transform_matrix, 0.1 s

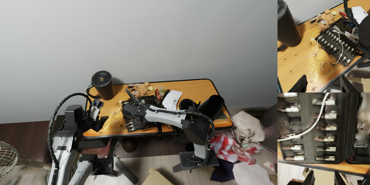R 209 22 65, 14 3 -99, 19 -98 -1, 31. L 212 215 238, 63 -43 -65, -57 -82 -1, 52. Camera -103 29 923, 54 -1 -84, -7 -100 -3
right matrix: 0.972 0.189 0.139 0.209 0.186 -0.982 0.034 0.022 0.143 -0.008 -0.990 0.065; gripper: 0.031
left matrix: 0.531 -0.570 0.627 0.212 -0.375 -0.821 -0.430 0.215 0.760 -0.007 -0.650 0.238; gripper: 0.052

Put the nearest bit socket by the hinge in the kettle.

right matrix: 0.974 0.189 0.127 0.209 0.189 -0.982 0.015 0.019 0.127 0.009 -0.992 0.050; gripper: 0.030
left matrix: 0.533 -0.570 0.626 0.212 -0.374 -0.822 -0.430 0.215 0.759 -0.005 -0.651 0.238
